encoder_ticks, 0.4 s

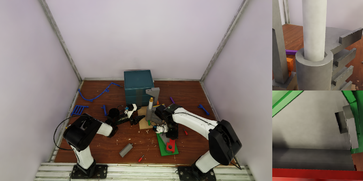R joints 36 92 64 -74 10 -40, 195 -192 79, -7 -26 -96, 98 -20 -2, 39. L joints -31 103 32 70 38 1, 314 9 149, 38 -92 -3, -92 -38 1, 63. Camera -110 35 874, 64 1 -77, 2 -100 0
2463,3096,2773,1203,2160,1587,39,1698,3215,2408,2840,2482,2057,63

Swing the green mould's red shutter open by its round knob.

2455,3077,2758,1218,2159,1585,38,1698,3215,2408,2840,2482,2057,64
